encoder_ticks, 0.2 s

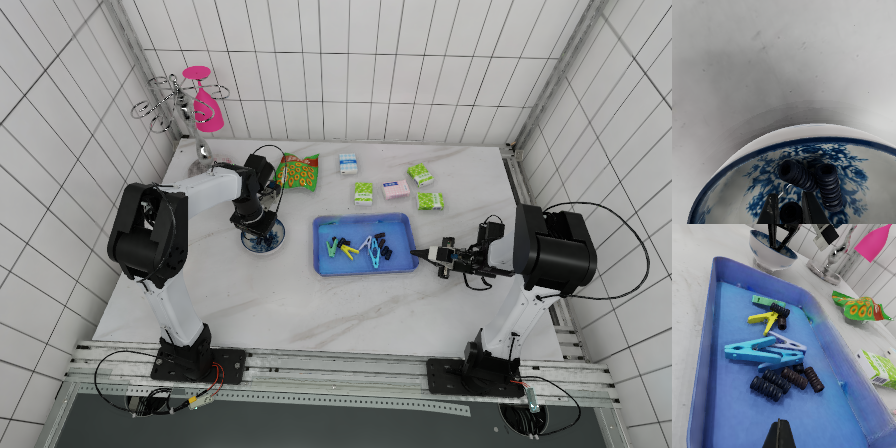R joints -11 107 32 7 -79 -95, 285 -193 52, 26 95 -18, 88 -15 46, 0. L joints -15 104 70 -51 0 5, 331 215 47, 9 -2 -100, -36 -93 -1, 14. Camera -176 -15 833, 57 3 -82, 5 -100 -1
1919,3260,2409,2130,1151,966,0,1877,3229,2845,1471,2045,2109,14

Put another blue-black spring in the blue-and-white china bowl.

1919,3265,2406,2122,1185,963,0,1877,3229,2845,1471,2045,2109,27
